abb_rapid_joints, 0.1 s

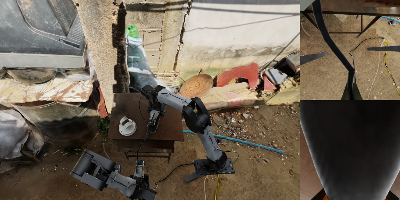R joints 42 132 107 -65 1 -117, 331 -16 31, 1 -2 -100, 36 93 -1, 57. L joints -116 98 34 -26 -25 -112, -28 88 -34, 39 -17 -90, -9 -99 14, 6. Camera -135 32 983, 51 -1 -86, -5 -100 -2
T_ROB_R: MoveAbsJ [41.9,131.9,106.5,-65.0,1.0,-117.1], vmax, fine, tool0;
T_ROB_R: g_MoveTo 57.4;
T_ROB_L: MoveAbsJ [-115.7,98.5,33.5,-26.4,-25.0,-112.4], vmax, fine, tool0;
T_ROB_L: g_MoveTo 6.4;

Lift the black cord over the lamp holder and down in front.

T_ROB_R: MoveAbsJ [41.9,131.9,106.5,-65.0,1.0,-117.3], vmax, fine, tool0;
T_ROB_R: g_MoveTo 24.2;
T_ROB_L: MoveAbsJ [-115.7,98.5,33.5,-26.4,-25.1,-112.4], vmax, fine, tool0;
T_ROB_L: g_MoveTo 0.0;
